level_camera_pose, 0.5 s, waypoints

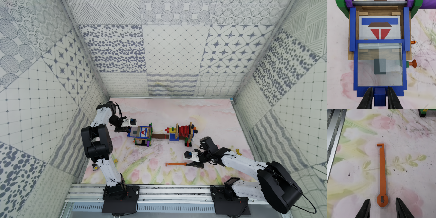R 152 850 257, -71 70 -1, -1 0 100, 35. L -236 797 450, 48 88 -1, -5 1 -100, 22. Camera 906, 0 78 62, 100 0 0
R538713314429570499499500600035 L441699362548588499495501400022

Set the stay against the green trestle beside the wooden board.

R538713314429570499499500600034 L440699362547588498494501400022
